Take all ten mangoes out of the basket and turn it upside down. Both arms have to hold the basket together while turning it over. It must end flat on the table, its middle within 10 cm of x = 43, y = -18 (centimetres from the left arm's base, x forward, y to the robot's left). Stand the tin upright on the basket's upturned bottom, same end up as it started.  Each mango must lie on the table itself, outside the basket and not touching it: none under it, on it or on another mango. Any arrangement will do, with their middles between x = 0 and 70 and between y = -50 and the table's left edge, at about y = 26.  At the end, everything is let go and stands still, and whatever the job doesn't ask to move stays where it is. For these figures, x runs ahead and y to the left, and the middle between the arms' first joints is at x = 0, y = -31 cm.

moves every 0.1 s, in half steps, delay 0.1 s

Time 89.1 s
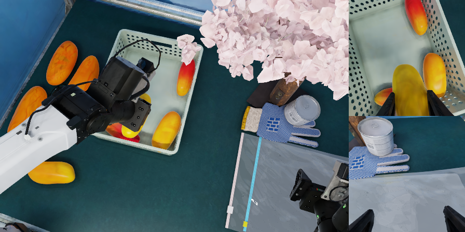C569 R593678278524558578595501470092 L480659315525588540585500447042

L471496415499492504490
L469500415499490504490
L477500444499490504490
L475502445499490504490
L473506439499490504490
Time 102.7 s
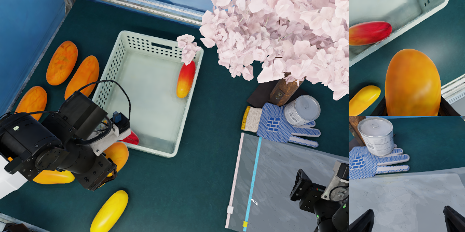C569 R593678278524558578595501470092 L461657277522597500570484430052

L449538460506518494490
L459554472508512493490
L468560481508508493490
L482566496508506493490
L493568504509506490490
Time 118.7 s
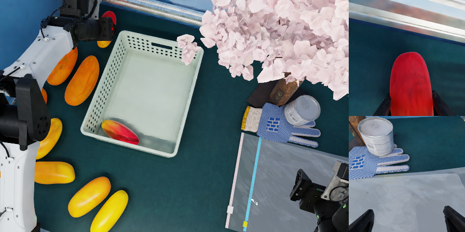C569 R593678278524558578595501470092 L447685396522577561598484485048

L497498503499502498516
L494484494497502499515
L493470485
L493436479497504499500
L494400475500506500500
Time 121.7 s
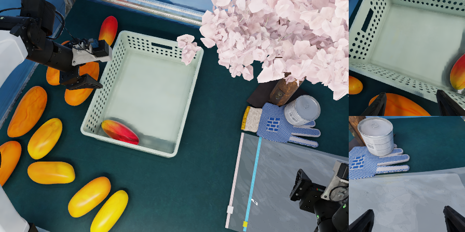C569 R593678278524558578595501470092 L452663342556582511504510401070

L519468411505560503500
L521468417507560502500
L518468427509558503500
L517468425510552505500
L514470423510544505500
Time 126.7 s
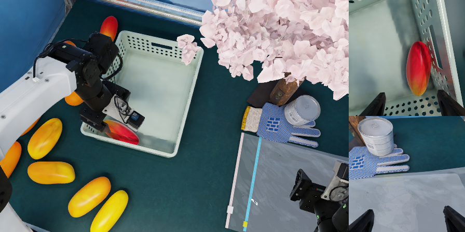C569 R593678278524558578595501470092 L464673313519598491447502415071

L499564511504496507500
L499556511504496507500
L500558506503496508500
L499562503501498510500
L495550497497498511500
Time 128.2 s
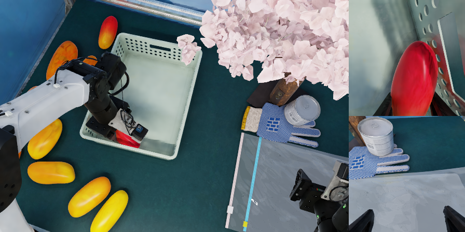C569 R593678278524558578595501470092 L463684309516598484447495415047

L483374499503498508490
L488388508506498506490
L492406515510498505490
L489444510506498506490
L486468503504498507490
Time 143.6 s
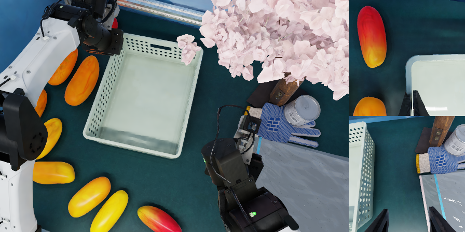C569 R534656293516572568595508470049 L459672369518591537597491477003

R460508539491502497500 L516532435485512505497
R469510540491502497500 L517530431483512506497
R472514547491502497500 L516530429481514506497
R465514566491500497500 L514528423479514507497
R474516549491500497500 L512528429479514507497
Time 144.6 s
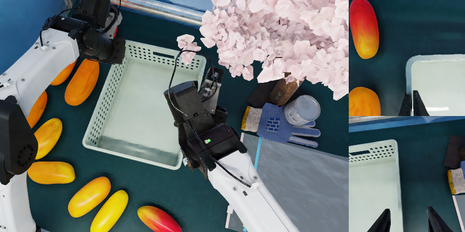C569 R518656318514574566595509470046 L461672363519591538596491475003

R504520530492500496500 L505530446479510507497
R504516526494500496500 L506528447479510507497
R505514521494500496500 L506530447479510507497
R506514519494500496500 L506528447479510507497
R505516515494500496500 L504528448479510507497
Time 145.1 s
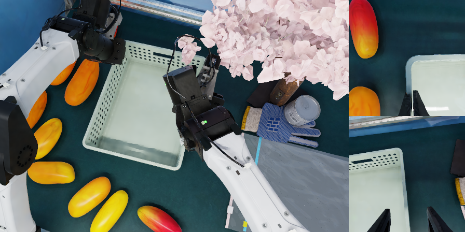C569 R517657326514574566595510470046 L461672362519591538596491475003

R507516515494500496500 L502528451479510507497
R507516515494500496500 L501528453481508506497
R507518515495500497500 L499528458481508506497
R508518510494500496500 L496528463483506506497
R508518504494500496500 L495528466483506506497
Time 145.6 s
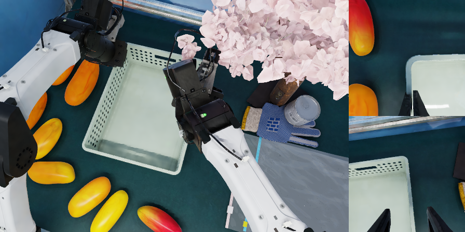C569 R517656329513573567595511469046 L462672361519591537596491473003

R506518500494498496500 L495528466483506506497
R506516498494500496500 L495528466483506506497
R506516498494500496500 L495528466483506506497
R506516498494500496500 L495528466483506506497
R506514500494500496500 L495528466483506506497
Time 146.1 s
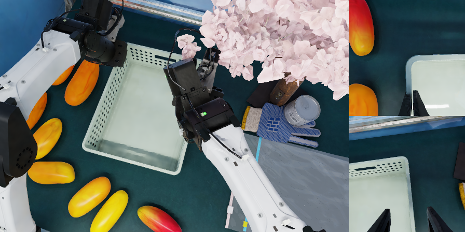C569 R517657329514574566595510469046 L462672361519591536596491473003

R506510500 L495528466483506506497
R504504501 L495528466483506506497
L495528466483506506497
L495528466483506506497
L495528466483506506497
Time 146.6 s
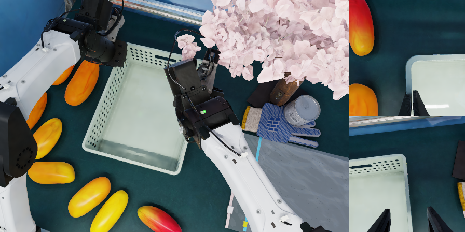C569 R518659329515575564595508469046 L462672360519591536596491473003

L495528466483506506497
L495528466483506506497
R498514520500492500500 L496532474483502506531
R496526539502486499500 L497536480483498506531
R499540559503484501500 L500536494485496505522
R501546567503484503500 L503514527500492500500
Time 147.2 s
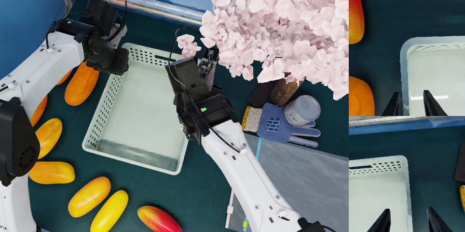C569 R518661332514575564596506472046 L462677354516595526595492471032

R496528552503486503500 L499490542509490497500
R493522542504490505500 L500472551517490494500
R489516535506492506500 L503468552518490492500
R491518535506494506500 L502470550519490494500
R492516526506494504500 L502470550517490494500
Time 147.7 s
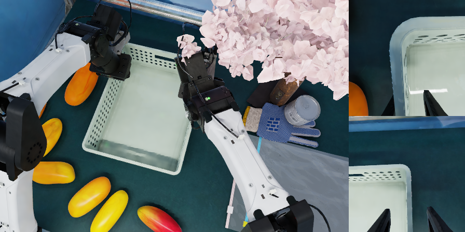C569 R520669341511575565597506477046 L463682353514597521595492471033

R495518523504496505500 L502472550516490492500
R496512518506498504500 L502472550516490492500
R494510519506498504500 L501474546517490494500
R494510519506498504500 L501478540515490495500
R494512519506498504500 L499484530511492496500
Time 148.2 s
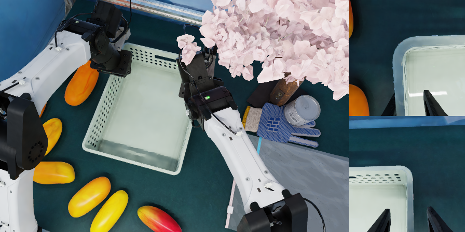C569 R520674343510576565597506477046 L464680356515596524596492472033

R496512518504500505500 L498490520508496497500
R494506515504500505500 L496496512
R495502510504500505488 L494500506
R497504503501500504488 L492502503
R497502503501500504493 L494502500
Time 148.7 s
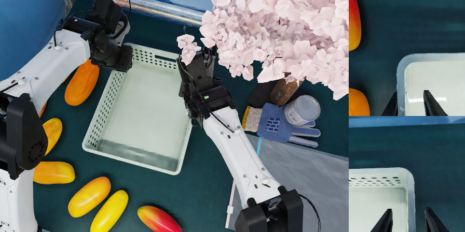C569 R520676345510575565597506477038 L464678359517594529596491474033

R497502503 L496502499
R497502503
R497502503
R497502503
R497502503
R496502501
R496502501
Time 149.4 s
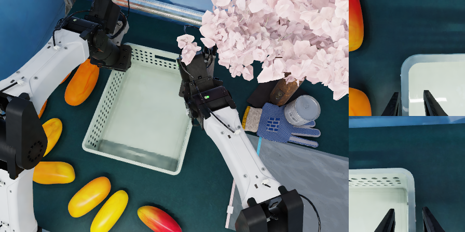C569 R520676345510575565597507477034 L464678359516594529596491475033

R498504501
R499504498
R499506498
R501504497
hold
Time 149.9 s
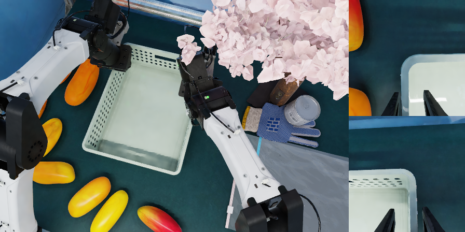C569 R520676346509575566597508477034 L464678359516594529596491475033

hold
hold
hold
hold
R499494504504500499466 L498502494498500501467
R499490509506500500466 L497504492496500501467
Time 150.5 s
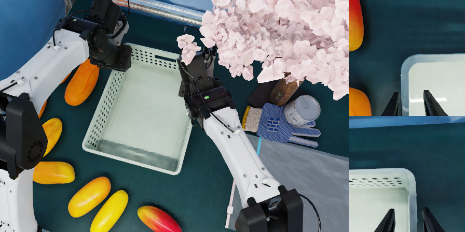C569 R520677345509575565597508477024 L464678359516594529596491475023

R498464513520500497486 L495484485494502502491
R500440513531502492500 L501466477494502500500
R498402507546502487500 L500436468494504502500
R496366506559504482500 L495410466
R489340493569504479498 L487388456503502501500
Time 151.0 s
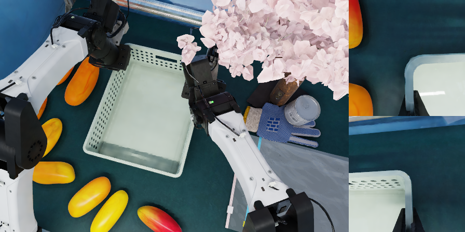C569 R522674344508571570596512476003 L464676357517595526596491473003

R484324482575504477497 L478378446
R485354492563504479497 L481406456
R482358479561506480497 L478412446503500503500
R483358461561508480497 L476412434501502504500
R480342435567512480497 L471396415501504504500
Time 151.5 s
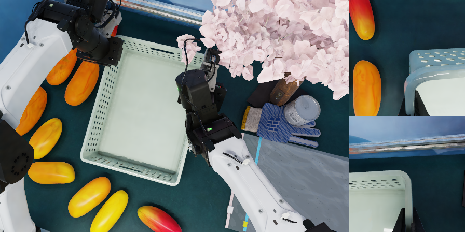C569 R520656337512550586597511480003 L461659351517595527595491471003

R475338420569512479497 L468392405501506504500
R473342414567514480497 L466396406503506503500
R474344410565514480497 L469398409507506502500
R475354413561514482497 L472398423513506500500
R476362415559512480497 L478396436518506496500
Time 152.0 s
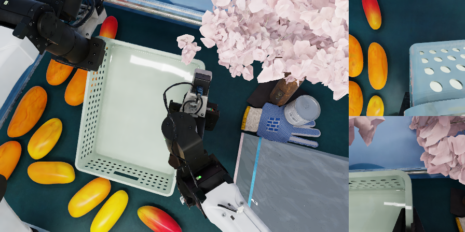C569 R514637322519517597598507480003 L456640337517594530594494466003

R478378434546510480498 L485396456530506490500
R480392446533508480498 L490396470542506486500
R483406461517506482509 L494398483551506481496
R487420467505506484500 L504396494556508479500
R496440474490506484500 L513400506564510476500
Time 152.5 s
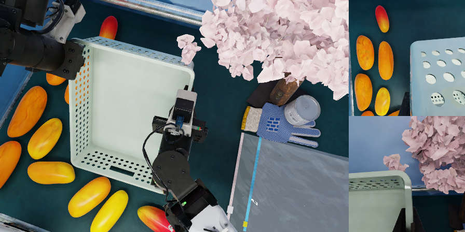C569 R509624313522494597598505478003 L451628329519589542593497464003

R497450478483506487500 L518400515570512475497
R497460478475504489500 L518404517573512473497
R497468478470504491500 L516402518576512475497
R499470479468502494500 L518400517578512476497
R501466478469502496500 L518394517580512475497
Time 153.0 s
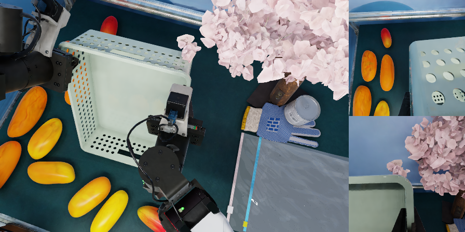C569 R507619311524503597597501476004 L450624328528573562593496462003

R502464480477502495500 L520394515582512475497
R502460480484500495500 L518392511582512475497
R501452485492500496500 L520392508585510476497
R503438489501500497500 L520386508587510475497
R504432492517500494500 L520382510589510476497
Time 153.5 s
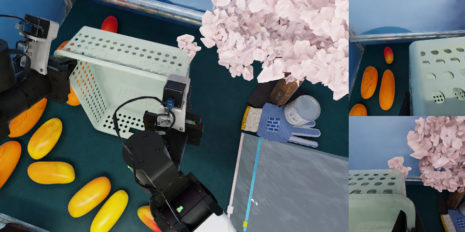C569 R507618310525515596597497475004 L450624329535550579592497461003

R504428492532500494500 L518382509591508476497
R504434494545500489500 L522388508589508476497
R505438496553500489500 L520394504587506477497
R509440497561500488490 L522398503589506476497
R513444500566500488496 L524400502591504476497
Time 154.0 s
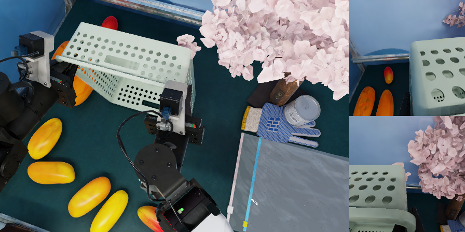C569 R507617310525500597597493475004 L451624331540520590592499460003

R510450499554500490497 L523404499580504481497
R504450494540498493497 L518402492567502486497
R501448491528500497497 L511402484555502488497
R501456491520500497497 L510408480549502490497
R500470494514500497497 L508422480544502492497
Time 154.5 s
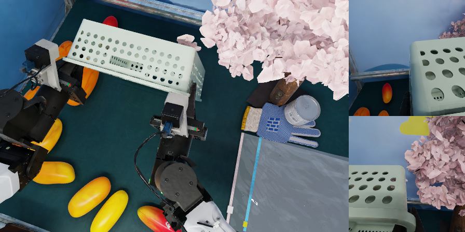C569 R510618312525479594596492473003 L454624335541498591591501459003

R499480496512500498497 L509430482540502493497
R499484498510500499497 L509434482539500495497
R499482496508498499497 L508430480537500496497
R498478494506498500497 L506428479535500497497
R497476492506498500497 L505426477535500497497
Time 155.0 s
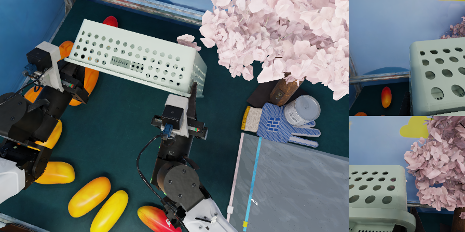C569 R510619313525475594596492472003 L454624336541494591591501459003

R496476495506498500497 L505426477535500497497
R496476495506498500497 L505426477535500497497
R496476495 L505426477533500497497
R496478495 L506428479530502496497
R496482495 L504434480528502497497
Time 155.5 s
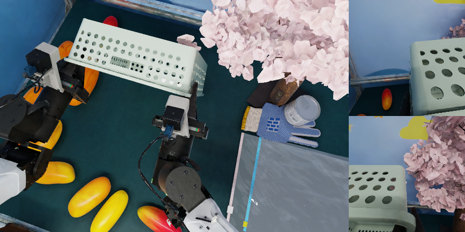C569 R510618313524474593596493473003 L454623335541491591591502459003

R497486497 L504440482527502497497
R495490497 L505448484522504497497
R496494499 L504458488518504496497
R496498499496502495497 L503466491513504496497
R496502501494502496497 L503472491509504497497
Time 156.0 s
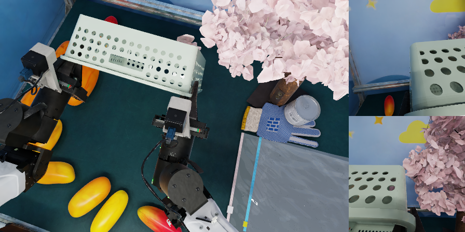C569 R510615312524471593596496473003 L454618334540484590592506461003

R496506501494502494497 L504480492508504497497
R497510503494502494497 L504488494503504497497
R496514506494502494497 L506496498
R497518505492502494497 L506498498
R496518506492502494497 L506500498
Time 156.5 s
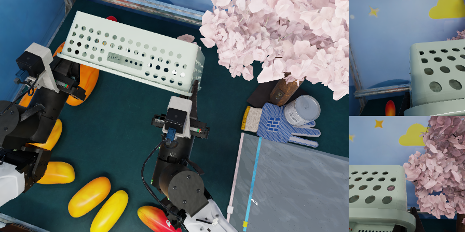C569 R510613311524470592596497474003 L454615333539479590592507461003

R496518506492502494497 L506500498
R496518506492502494497 L506500498
R499528503501502496497 L506506494509504495497
R504540499507502496497 L506510487518502492497
R501564497505502496497 L509542489513504494497
R501594497 L514574491501504497497
R502598499495504497497 L516582492494506500497
R497598497491502499508 L523588488487508504508
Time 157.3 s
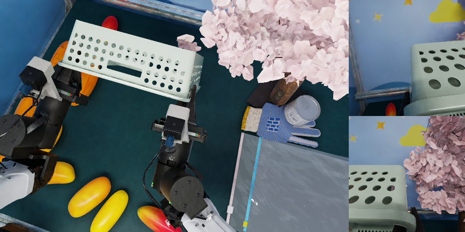C569 R509618311523466591597497474004 L453620332537472589593507464003

R490600495487498498500 L531596485479512505500
R491588497486498496500 L533588487477514506500
R468578498489480497514 L539578478479530505514
R444566498491462499506 L547568470478544503507
R431564496491448499516 L549570464473558503517
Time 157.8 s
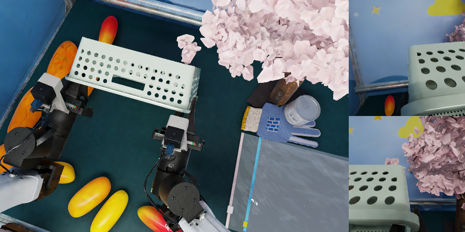C569 R509627309524469592597498474012 L454628328539473588592508462011

R420558493490436501511 L548574467469564502511
R414548489488430502524 L554574461465572501524
R410538484486426503516 L551576458461574503516
R411538479484422501523 L551578451460576507524
R410540476479420501515 L548580448457578510515
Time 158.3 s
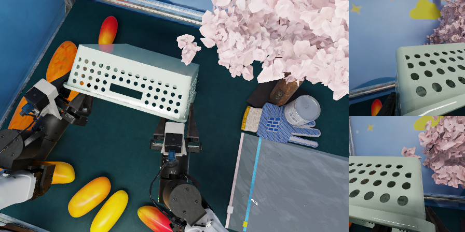C569 R503632308504474597600498495045 L456629324558474577581509442045

R409544467476418498523 L545580445454578513523
R411546462473418496515 L540582444451578518514
R418556456468418492521 L538590445446580522521
R425562453463420491513 L535600442443582525513
R436574454454430488514 L530622439432574531514
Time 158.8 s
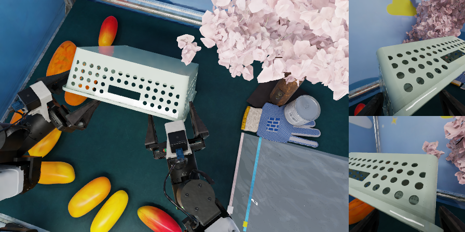C569 R499633306476485596597495524081 L457631319579483559562514423080

R447582455447442486507 L523640437424564536507
R451584455442454486500 L519636437423548541500
R456580456441464486500 L514632441425536542500
R452580457443468487500 L509630440429528545500
R451574462446472489500 L507626441432524548500
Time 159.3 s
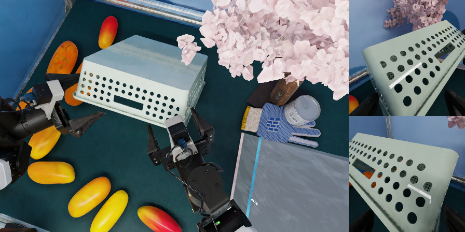C569 R499643303464516592592491538092 L458641318588508547546516413091

R449568462449474494500 L504626437435520551500
R449562460453478497500 L500632437437514553500
R445558462460480501500 L499646435439510552500
R446534472475484508500 L499632433441508539500
R442534479480486511500 L496634432443506532500
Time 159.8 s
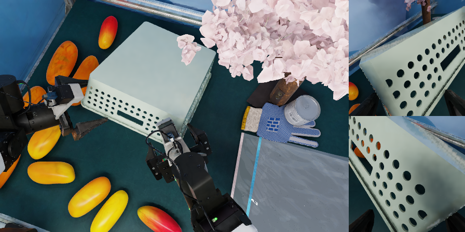C569 R498658297466550580589491544092 L457652317582536544538522410091

R440542491491488516500 L500636437448504520500
R438552498496488520500 L505648439451504512500
R442544503501490523500 L508640436451504504500
R446540501506490525500 L511634425448508496500
R446534501511488528500 L514620417449512492500
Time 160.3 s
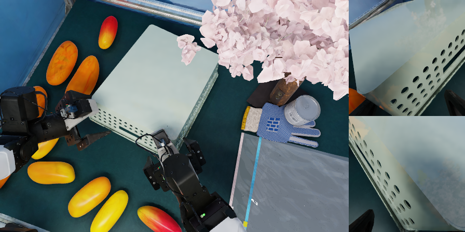C569 R496673293469563571588491547092 L455669316575550543537523410091

R445510506514490529500 L516596421451512491500
R466486499513488527500 L499576416446512489500
R485460492513488527500 L482552415444512489500
R504446482513488527500 L468534410441510486500
R522438478511492526500 L458516406438506485500
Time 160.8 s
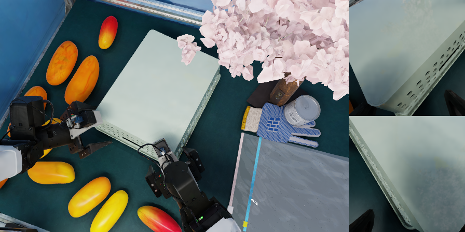C569 R496682289466565568586493550092 L454678312576554538532521407091

R530432490509496520500 L456492405439500487500
R537440502505498515500 L462470399441498488500
R529458505501498510500 L475468401442498486500
R537458504499496511500 L480478410444496485500
R545450508499494511500 L483490419446492484500
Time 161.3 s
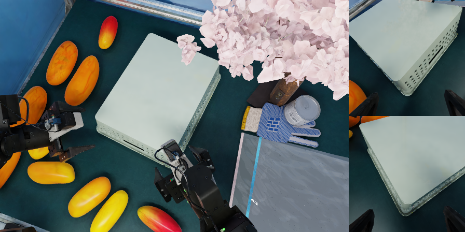C569 R501670287458560569584495555092 L446669307577554535528520406091

R553436512500494513500 L483492430449490486500
R557430519505494515500 L488498441453490484500
R556432521508490516500 L494506451453490484500
R558438523510490518500 L497518454452490482500
R565448525510488518500 L499520454450490483500
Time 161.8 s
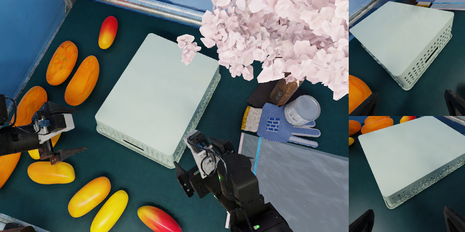C569 R513659290455558568582497557092 L444664305576554535528521406091

R567454524512488517500 L499520454450490483500
R568456526514488516500 L499520454450490483500
R570462525514488516500 L499520454450490483500
R569468523514488516500 L499520454450490483500
R573472524513488515500 L501522453453490484500
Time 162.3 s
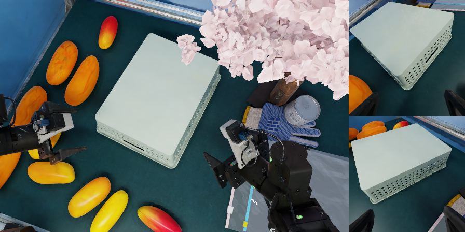C569 R530654294450553569580499559092 L443664305576554535529520406091

R573480524511488515500 L506520454456494487500
R573488524511488513500 L506518456463496489500
R575500523506488513500 L506514460468498494500
R577506521504488513500 L506510466475498496500
R577504521504490513500 L506508473482500498500
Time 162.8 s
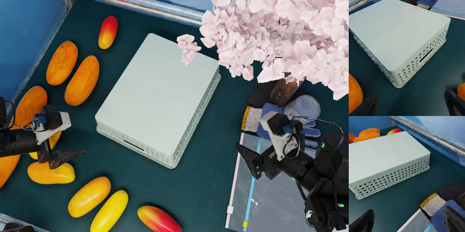C569 R548651299447547570579498561092 L443666302578554531533506406091

R578502518506490513500 L504506480487500498500
R578502518506490513500 L504504486493500498500
R580504518507488515500 L501502491
R580508518505488515500 L501502496
R579514516505490515500
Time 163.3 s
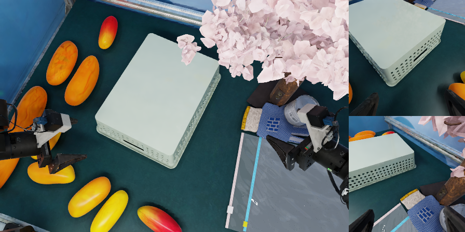C569 R566651304444543571577497563092 L444667299579555527533499406091

R577518514505490515500
R578520514505490515500
R553518507503492514500
R553522507500494513500
R553528507500494513500
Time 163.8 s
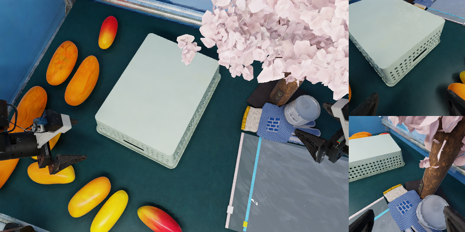C569 R582653308441539571576497565092 L444667299579555527533498406091

R561530513500496513500
R562536509500498513500
R540530499498500513500
R528526501498498513500
R525524504500500513500
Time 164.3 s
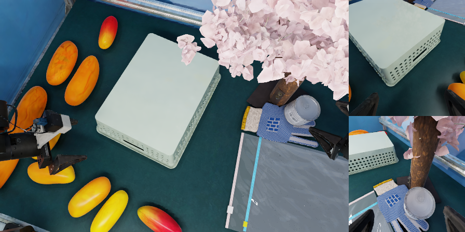C569 R591656310440538570575496566092 L444667299579555527534499406091

R528524508500500513500
R531528504498502513500
R528524503497502511500
R527522504497502511500
R524522502498502513500
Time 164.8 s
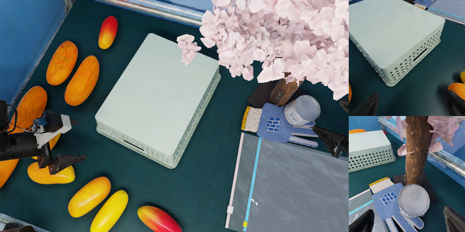C569 R595658312440538570575496566092 L444667299579555528534499406091

R526524502498502513500
R523526499498502513500
R516522499498502513500
R512518498498502513500
R510516499498500513500
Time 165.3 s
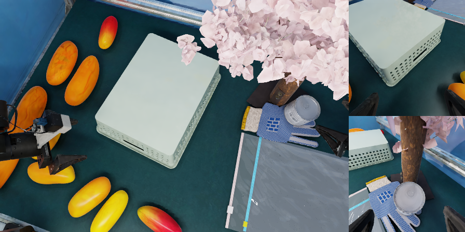C569 R597659313440538571575496566092 L444667299579555528534499406091

R510516499498500513500
R510516499498500513500
R508516497497502511500
R506508498500502506500
hold
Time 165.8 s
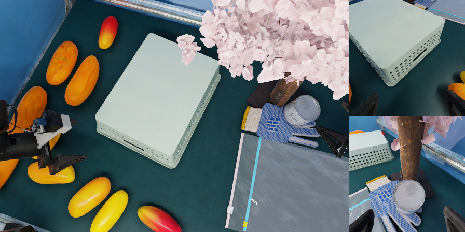C569 R598661313439536571576500565092 L444667299579555528534499406091

hold
R497506497
R499506496
hold
hold
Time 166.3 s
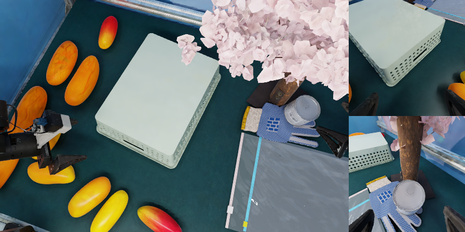C569 R598661313439535571576501565092 L444667299579555528534499406091

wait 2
R496512518503504497500
R491524537506506494500
R483550544505506496500
R479572545503504495500
R480568534
